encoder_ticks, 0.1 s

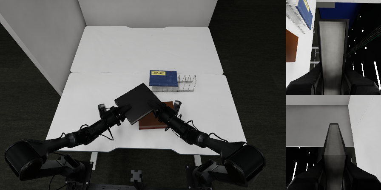R joints 34 78 -22 -19 -52 101, 277 -54 277, 66 75 0, 0 0 -100, 27. L joints -35 75 -17 19 -56 -102, 250 52 277, 63 -78 0, 0 0 100, 27. Camera -119 -43 964, 55 4 -84, 4 -100 -2
2431,2936,1802,1829,1454,3197,27,1647,2901,1851,2265,1411,890,27

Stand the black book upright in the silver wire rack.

2428,2935,1798,1825,1456,3201,52,1650,2900,1849,2269,1416,886,0
